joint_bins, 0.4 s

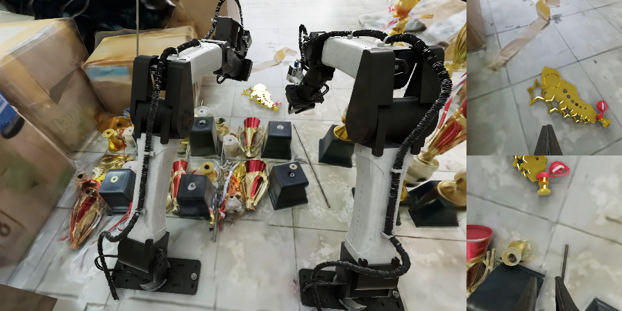R joints 7 125 109 -57 -10 -8, 485 -125 88, 25 21 -95, 29 -95 -13, 19. L joints -13 135 120 -25 8 6, 622 44 136, 70 -30 -64, -38 -92 1, 0. Camera -83 3 550, 62 9 -78, 9 -100 -4

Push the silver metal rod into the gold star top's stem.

128 128 129 128 128 128 52 125 163 163 137 131 128 0
